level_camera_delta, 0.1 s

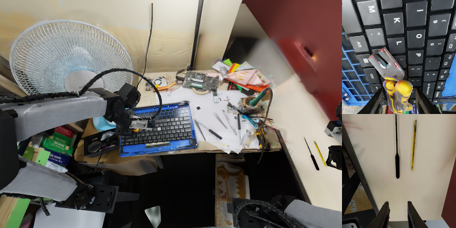R 514 500 94, 20 98 -2, 98 -20 -6, 27. L -197 572 257, -2 100 8, -2 8 -100, 47. Camera 590, -3 86 50, 100 4 0

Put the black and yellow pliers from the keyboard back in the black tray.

R500500500500500500501 L503502503499501500458
